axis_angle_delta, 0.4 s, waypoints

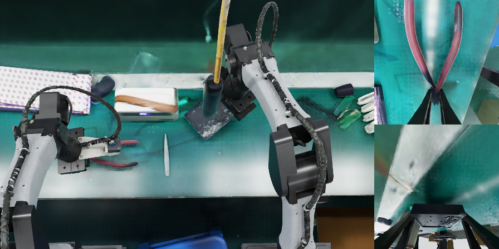R 382 -105 45, -10 22 -97, -75 -66 -8, 85. L 251 233 37, -1 -17 -99, -99 -10 3, 16. Camera 60 -12 1054, 26 0 -97, -1 -100 0

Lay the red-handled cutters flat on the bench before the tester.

right position: -1.3 0.9 -1.4; rotation: 0.17 0.93 -0.32 5.6; gripper: 4.4
left position: 1.1 -0.9 -0.8; rotation: -0.33 -0.39 -0.86 6.1; gripper: 0.0
